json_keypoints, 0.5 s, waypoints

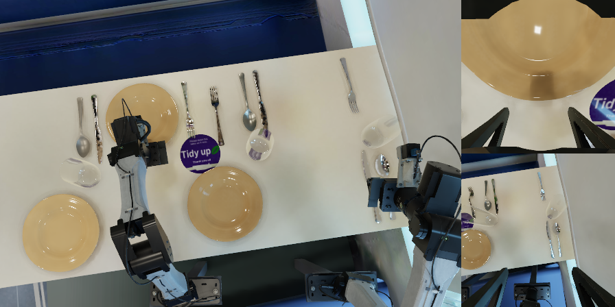R 274 -278 306, 46 -2 -89, -2 -100 0, 92. L 400 341 37, 16 3 -99, 13 -99 -1, 92. Camera 188 97 1196, 18 -1 -98, -3 -100 0
{"right": {"points": [218.4, -276.0, 412.8, 274.9, -221.8, 305.9, 272.2, -334.0, 306.5]}, "left": {"points": [381.0, 337.1, 155.5, 407.8, 285.2, 36.7, 392.8, 396.1, 37.6]}}

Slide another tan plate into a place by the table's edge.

{"right": {"points": [218.4, -276.0, 412.9, 275.0, -221.8, 306.1, 272.2, -333.9, 306.6]}, "left": {"points": [338.3, 316.0, 193.8, 329.9, 259.1, 74.5, 376.3, 361.2, 75.3]}}
